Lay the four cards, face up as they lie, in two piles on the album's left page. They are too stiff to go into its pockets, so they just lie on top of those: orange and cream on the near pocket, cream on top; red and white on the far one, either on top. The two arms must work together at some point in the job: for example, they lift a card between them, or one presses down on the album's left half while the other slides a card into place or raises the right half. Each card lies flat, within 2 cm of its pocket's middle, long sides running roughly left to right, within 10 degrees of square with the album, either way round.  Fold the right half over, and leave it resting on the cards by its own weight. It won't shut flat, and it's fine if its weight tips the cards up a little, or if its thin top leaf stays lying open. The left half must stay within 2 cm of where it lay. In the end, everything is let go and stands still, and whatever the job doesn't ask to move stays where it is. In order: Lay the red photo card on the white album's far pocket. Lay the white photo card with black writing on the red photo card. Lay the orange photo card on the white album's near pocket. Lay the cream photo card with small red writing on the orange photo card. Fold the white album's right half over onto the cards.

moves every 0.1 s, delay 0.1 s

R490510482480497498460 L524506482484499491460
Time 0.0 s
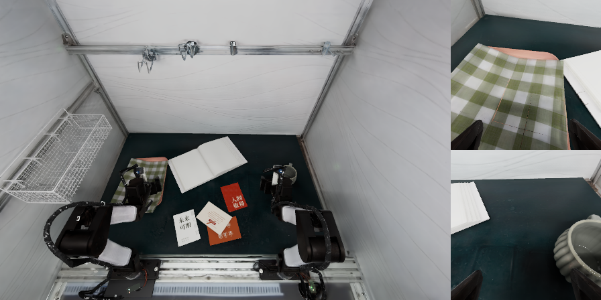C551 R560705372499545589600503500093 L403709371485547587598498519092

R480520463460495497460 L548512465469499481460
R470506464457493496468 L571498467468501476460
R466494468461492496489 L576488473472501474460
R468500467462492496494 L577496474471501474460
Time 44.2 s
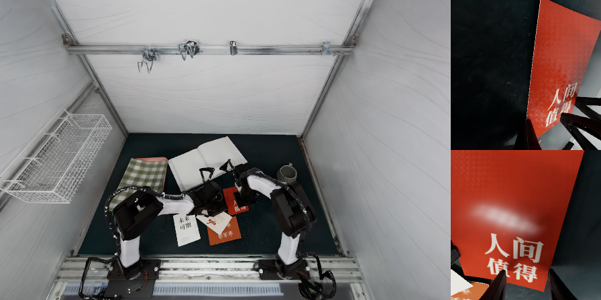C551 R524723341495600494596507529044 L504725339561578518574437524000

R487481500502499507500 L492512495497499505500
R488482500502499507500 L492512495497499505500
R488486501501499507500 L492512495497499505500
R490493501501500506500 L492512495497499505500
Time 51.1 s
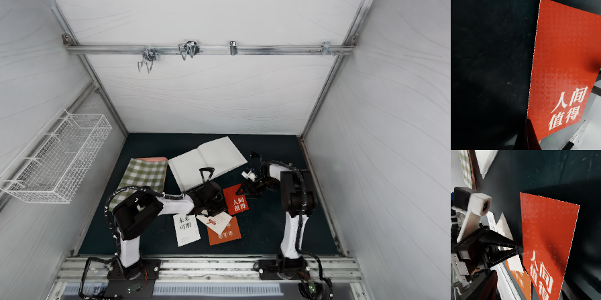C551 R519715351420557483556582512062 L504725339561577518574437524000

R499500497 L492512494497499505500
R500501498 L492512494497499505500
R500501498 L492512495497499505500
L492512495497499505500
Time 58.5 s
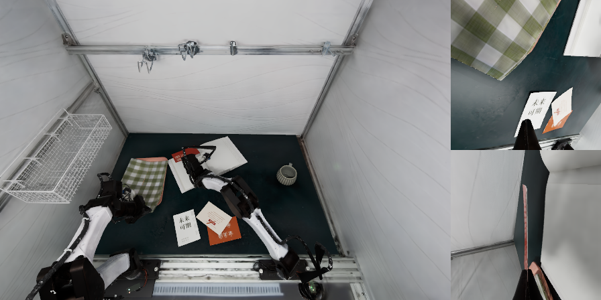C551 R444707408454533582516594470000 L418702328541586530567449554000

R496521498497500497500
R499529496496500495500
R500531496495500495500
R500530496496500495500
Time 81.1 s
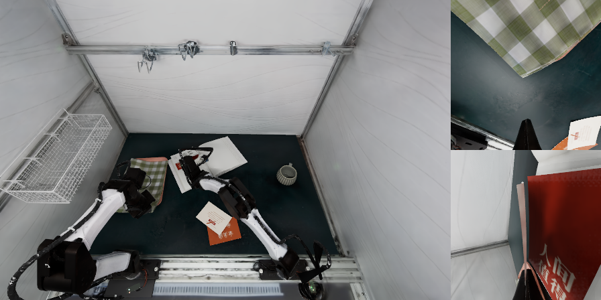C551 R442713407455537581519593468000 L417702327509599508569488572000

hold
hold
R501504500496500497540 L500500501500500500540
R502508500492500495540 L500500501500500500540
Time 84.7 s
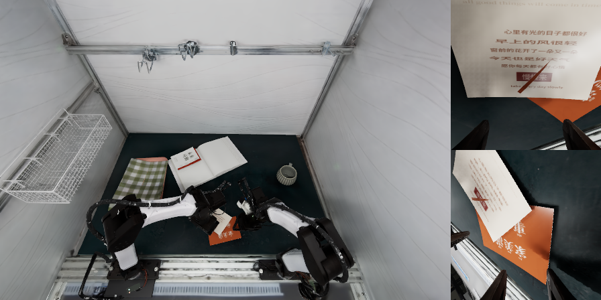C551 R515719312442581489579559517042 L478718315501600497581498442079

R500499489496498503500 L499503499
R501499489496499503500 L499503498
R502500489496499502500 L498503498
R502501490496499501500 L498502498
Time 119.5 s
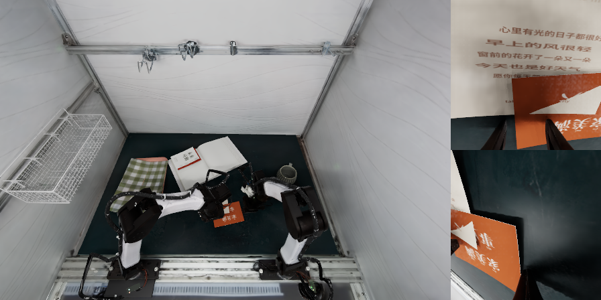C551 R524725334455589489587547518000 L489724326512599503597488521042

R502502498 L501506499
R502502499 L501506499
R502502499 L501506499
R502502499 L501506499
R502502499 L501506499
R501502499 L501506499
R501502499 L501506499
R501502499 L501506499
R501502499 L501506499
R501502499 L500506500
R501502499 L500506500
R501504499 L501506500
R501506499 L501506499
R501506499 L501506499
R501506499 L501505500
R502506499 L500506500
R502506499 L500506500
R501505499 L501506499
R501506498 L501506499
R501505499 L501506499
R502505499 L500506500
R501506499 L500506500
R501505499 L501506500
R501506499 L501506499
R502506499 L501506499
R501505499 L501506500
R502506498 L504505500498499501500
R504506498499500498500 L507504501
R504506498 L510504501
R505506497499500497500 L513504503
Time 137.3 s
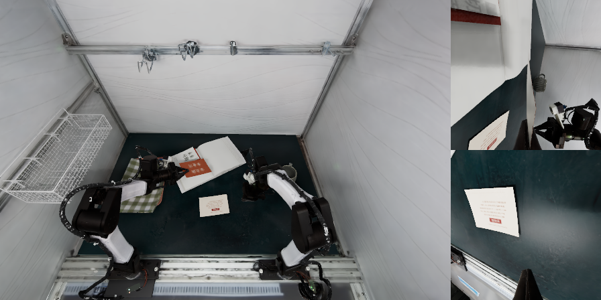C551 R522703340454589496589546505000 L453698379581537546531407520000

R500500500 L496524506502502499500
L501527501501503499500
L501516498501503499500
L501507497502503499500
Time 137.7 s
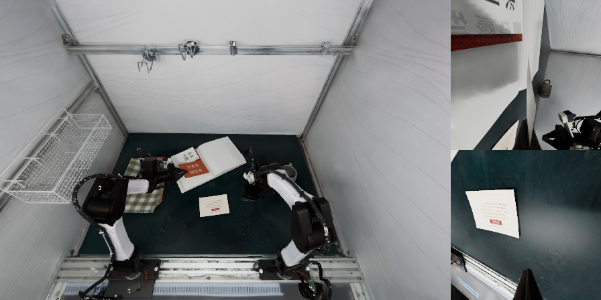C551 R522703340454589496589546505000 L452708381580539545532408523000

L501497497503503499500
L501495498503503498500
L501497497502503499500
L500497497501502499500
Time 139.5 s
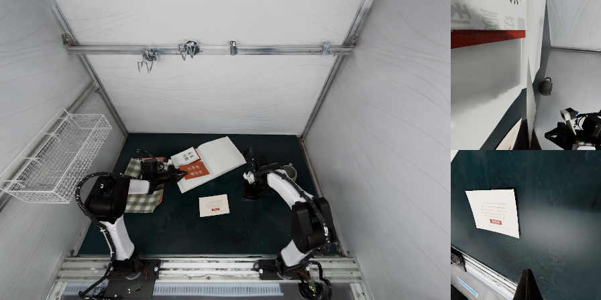C551 R522703340454589496589546506000 L452708380582537544531407520013

L496509496494500509529
L494513497494500511505
L491513495494501512500
L488512492494501511500
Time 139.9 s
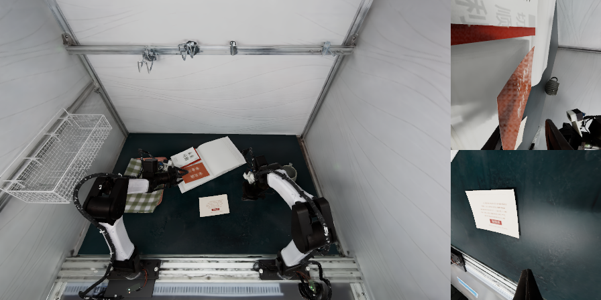C551 R522703340454589496589546506000 L451711378579545541538411525042

L483508489494501510500
L479504487494500509500
L478499486492499510500
L478494484490499511500
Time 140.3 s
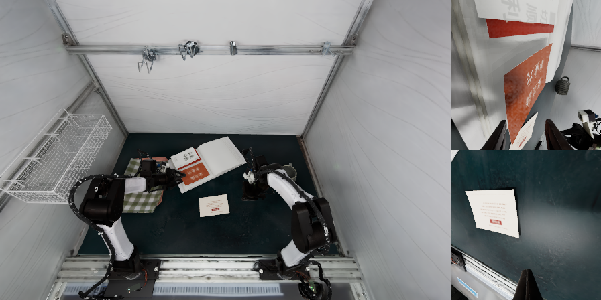C551 R522703340454589496589546506000 L445713374575554538546416529042

L481486484487499516500
R500500499499501500500 L483481484484499520500
R490497503499500500500 L499475473484503526500
R480495508499499500500 L513473460483507531500
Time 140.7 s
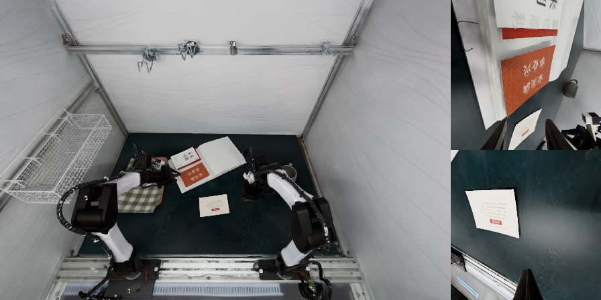C551 R521703340454589496589546506000 L440705374565567535557426535042

R472497513501498501500 L529482446483511534500
R470499519503498502500 L534490443484512536500
R474508519504499502500 L533506444485511536500
R475515520504499502500 L531516447486510536500
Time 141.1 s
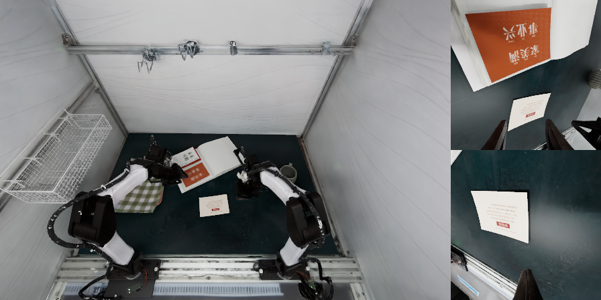C551 R514705342455589493588546509000 L456697360547586519582449527042

R479521518504499502500 L531529454489509533500
R482524516504500502500 L530541461490508531500
R488527510503500501500 L523557466490506527500
R492531503500500500500 L517564469490506523500
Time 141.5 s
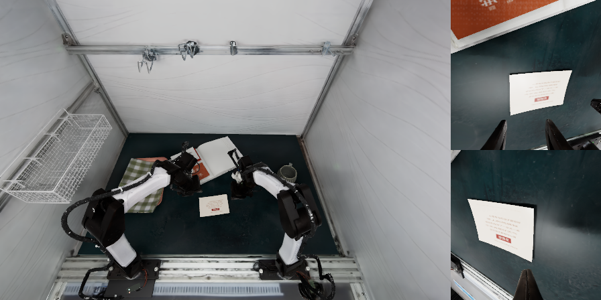C551 R509712345454589493588546511000 L471706345525597506595474514042

R495523501 L505545481493502516500
R496512504 L496527491497499511500
R496502506 L490512498499497508500
R496499505 L491508499499497506500
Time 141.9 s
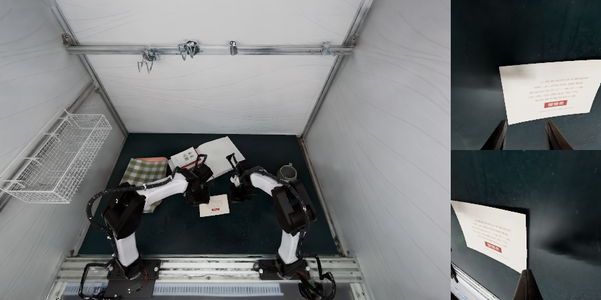C551 R508718344455589491588546511000 L475715341517599501598483511042

R497499504 L491508497499498506500
R497500503 L491507496498498506500
R497500503 L491507496498498506500
R498500502 L493507495498499505500
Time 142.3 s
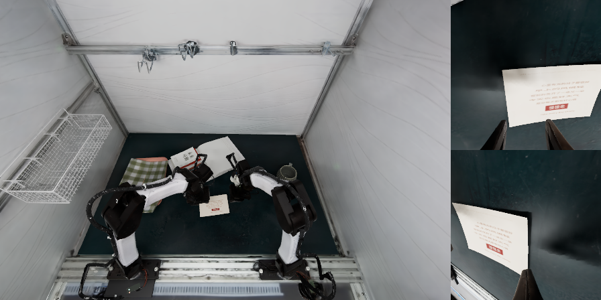C551 R508718345454589492588546511000 L474715341515599502598485513042

L495505495498500503500
L497503496
L498501497
hold
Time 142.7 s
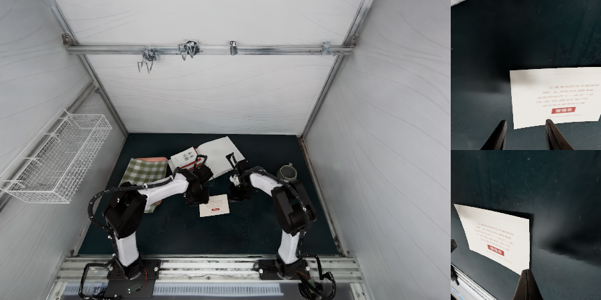C551 R508718345454589492588546511000 L472717341512599501598488513042

hold
hold
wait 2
R499506501 L500508499
R498512501500501499500 L500514499
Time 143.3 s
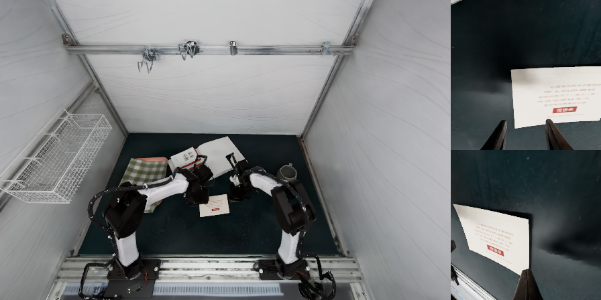C551 R507718345454589492588546511000 L472717340511599501598489513042

R497515500 L500515500
R499515499 L503513503
R501514497 L505510506502501498500
R502513497 L506509506502501498500
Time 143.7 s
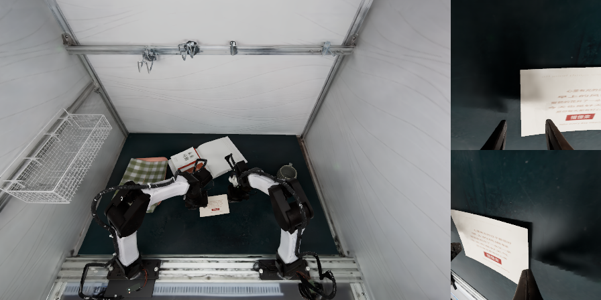C551 R506722346454589493588546511000 L470722339509600498599491514042

R502510497 L506506505502501498500
R503510496 L505505504502501498500
R504511495 L504505504502501498500
R506512493498501498500 L504507504502500498500
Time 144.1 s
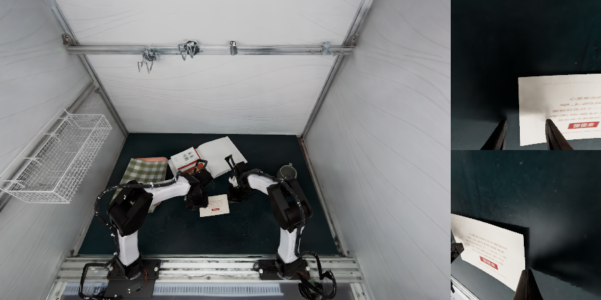C551 R506724346454589494588546511000 L471724339510600499599491514042

R506512494498501498500 L504506504
R505509495 L504505504
R504506496 L504505504
R504506496 L504505504
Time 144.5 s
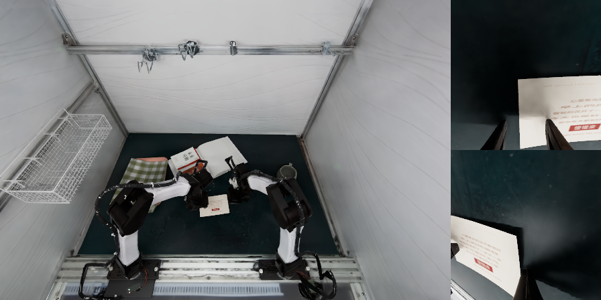C551 R507725346455589493588546510000 L471725339510600499599491514042

R504506495 L504505504
R504506495 L504505504
R504506495 L504505504
R505506495 L504505504
R505505495 L504505504
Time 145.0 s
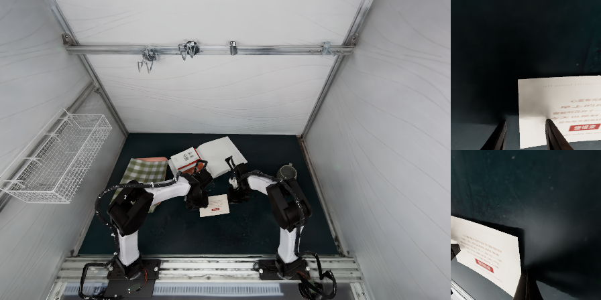C551 R506725346454589494588546510000 L471725339510600499599491514042

R505506495498500498500 L504505504
R505506495498500498500 L504505504
R505506495498500498500 L504505504
R505505495498500498500 L503505504
R505505495498500498500 L504505504
R506506494498500497500 L505504504
R506507493497500496500 L507503504
R507507493497500496500 L511503505
R507508492497500496500 L515503506
R507508492497500496500 L519503507
R507508492497500496500 L522503507
R507508492497500496500 L522503507
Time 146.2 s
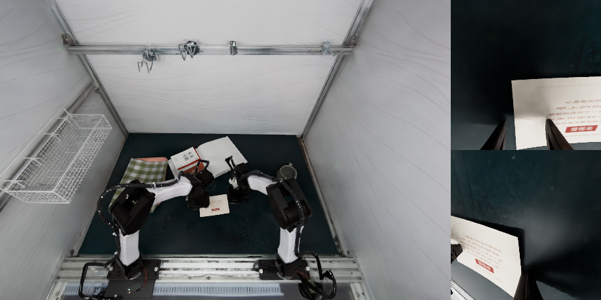C551 R506725346454589494588546510000 L473725340508600499599492513043

R507508492497500496500 L522503506501500497500
R507508492497500496500 L520502506501500497500
R507508492497500496500 L517501505501500497500
R507508492497500496500 L514501504500500496500
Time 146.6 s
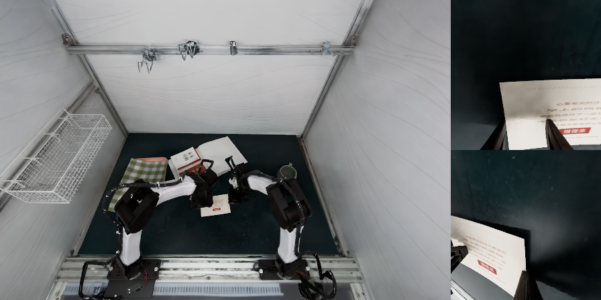C551 R506725346454589494588546510000 L476725340507600500599493513043

R507508492497500496500 L514500504501500496500
R507508492497500496500 L514498504501500496500
R507508492497500496500 L513497503501500496500
R507508492497500496500 L513494502500500496500
R507508492497500496500 L512491502500500496500
R507508492497500496500 L512485502500500496500
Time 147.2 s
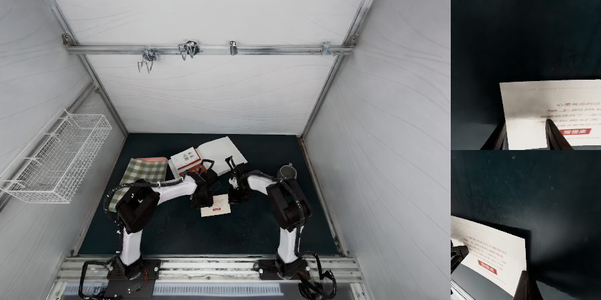C551 R506725346454589494588546510000 L476725340506600499599494513043

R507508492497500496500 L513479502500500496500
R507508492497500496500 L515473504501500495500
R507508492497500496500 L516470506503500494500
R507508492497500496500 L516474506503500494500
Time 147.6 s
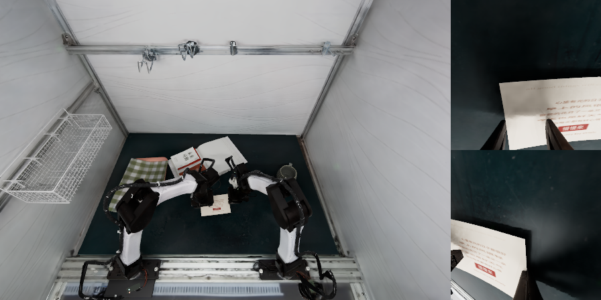C551 R506725346454589494588546510000 L476721340505600497599496514043

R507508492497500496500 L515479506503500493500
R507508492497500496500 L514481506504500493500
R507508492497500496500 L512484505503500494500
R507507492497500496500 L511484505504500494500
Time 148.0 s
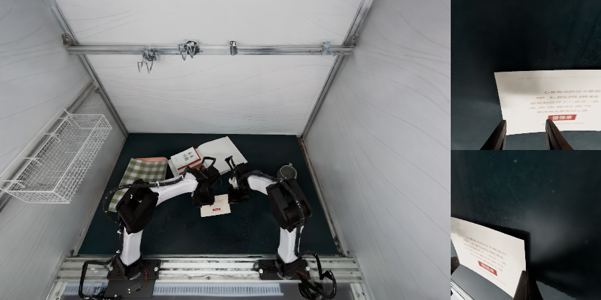C551 R506725346454588494588547511000 L477720340506600497599494513043

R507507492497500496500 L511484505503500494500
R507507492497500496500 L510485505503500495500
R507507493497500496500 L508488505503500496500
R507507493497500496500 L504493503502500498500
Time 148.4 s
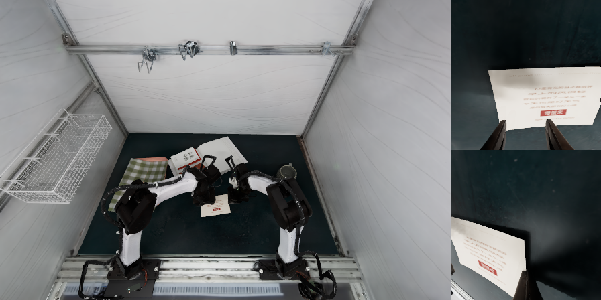C551 R506725346454588494588547511000 L480717341510599500599490513043

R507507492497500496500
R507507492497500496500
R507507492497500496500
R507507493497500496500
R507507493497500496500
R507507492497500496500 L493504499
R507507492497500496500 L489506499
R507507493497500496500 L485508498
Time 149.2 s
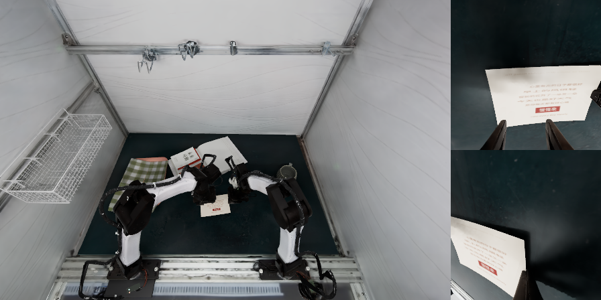C551 R506725346454588494588547511000 L480716341511599500599489513043

R507507492497500496500 L487507497
R507507493497500496500 L488508499
R507507492497500496500 L490509500
R507507492497500496500 L490511499
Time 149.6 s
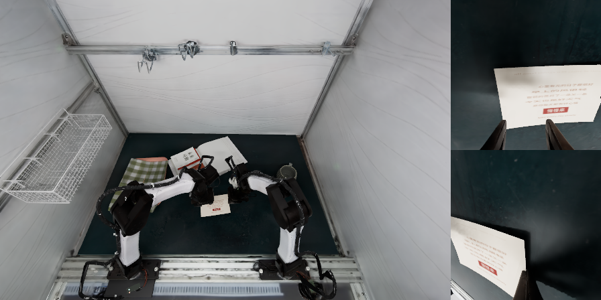C551 R506725346454588494588547511000 L477718340511599500599489513043

R507507492497500496500 L490511500
R507507493497500496500 L490511500
R507507493497500496500 L491509500
R507507492497500496500 L493506500
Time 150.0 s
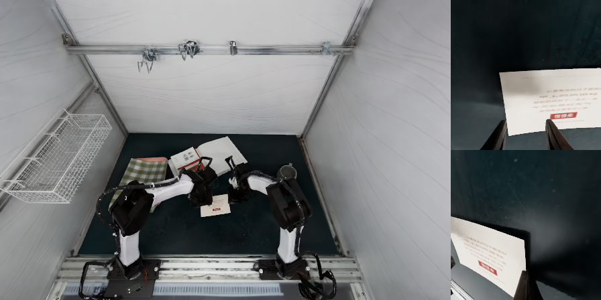C551 R506725346454588494588547511000 L476720340511599500599490513043

R507507492497500496500 L495504500
R507507493497500496500 L495503500
R507507492497500496500 L495503500
R507507493497500496500 L494503499
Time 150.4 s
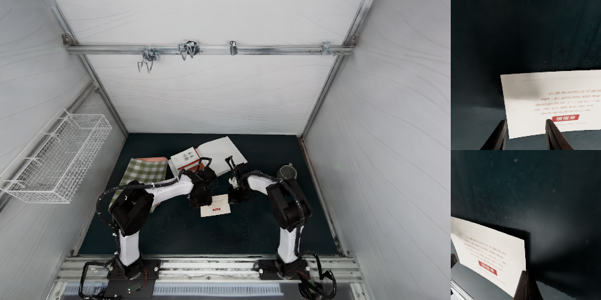C551 R506725346454588494588547511000 L475721340511599501599489513043

R507507493497500496500 L495503499
R507507492497500496500 L497502500
R507507493497500496500
R507507493497500496500
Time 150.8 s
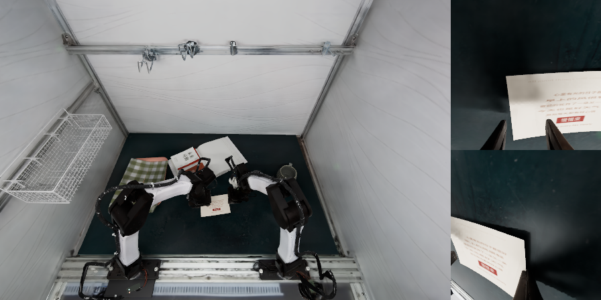C551 R506725346454588494588547511000 L474721340511599500599490512043

R507507492497500496500
R507507492497500496500
R507507492497500496500
R507507492497500496500
R507507493497500496500 L500504500
R507507493497500496500 L500507500
R507507493497500496500 L499510500
R507507493497500496500 L499509499
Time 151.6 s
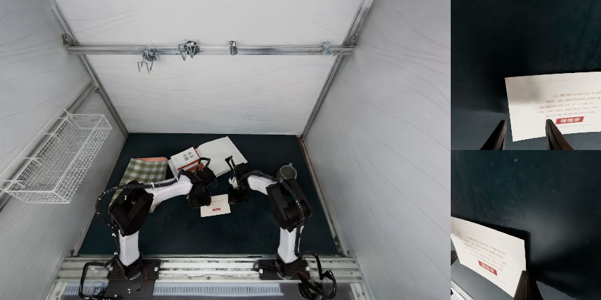C551 R506725346454588494588547511000 L474722340511599501599489512043

R507507492497500496500 L500511499
R507507493497500496500 L501512499
R507507492497500496500 L500515499
R507507493497500496500 L500514498
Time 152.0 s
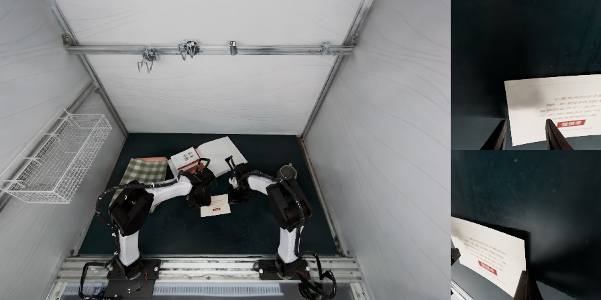C551 R506725346454588494588547511000 L475723341512599502599488512043

R507507493497500496500 L500512498
R507507492497500496500 L499511498
R507507493497500496500 L499511497498499502500
R507507492497500496500 L499511497497499502500
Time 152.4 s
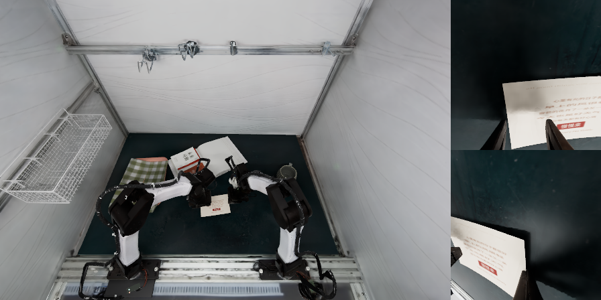C551 R506725346454588494588547511000 L475723341513599502598487512043

R507507492497500496500 L499512497497499502500
R507507492497500496500 L498510497
R507507493497500496500 L499506498
R507507492497500496500 L499505498
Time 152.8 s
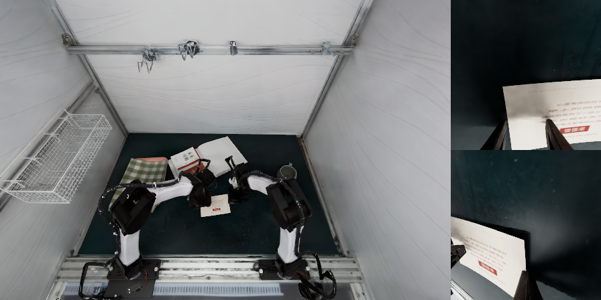C551 R506725346454588494588547511000 L475724341512599501599488513043

R507507492497500496500 L499505498
R507507492497500496500 L499505498
R507507492497500496500 L499505498
R507507492497500496500 L499505498
R507507492497500496500 L499505498
R507507493497500496500 L499505498
R507507493497500496500 L499505498
R507507493497500496500 L499505498
R507507493497500496500 L501505498
R507507493497500496500 L503505498
R507507493497500496500 L505505499
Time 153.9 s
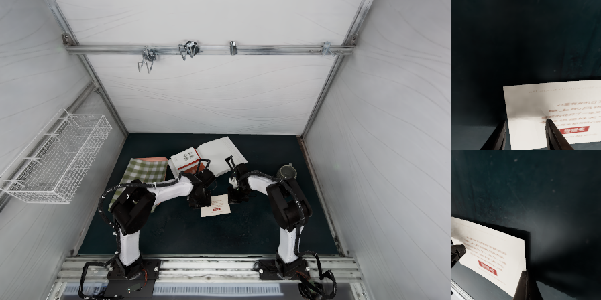C551 R506725346454588494588547511000 L475724341511599501598489514043

R507507492497500496500 L507505500
R507507492497500496500 L508504500
R507507493497500496500 L510504501
R507507493497500496500 L513503501
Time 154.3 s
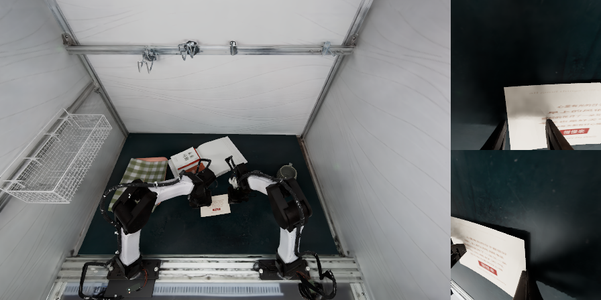C551 R506725346454588494588547511000 L475725341509600500598491515043

R507507492497500496500 L515502502
R507507493497500496500 L515502502501502498500
R507507493497500496500 L513502501501502497500
R507507492497500496500 L513502501502502496500
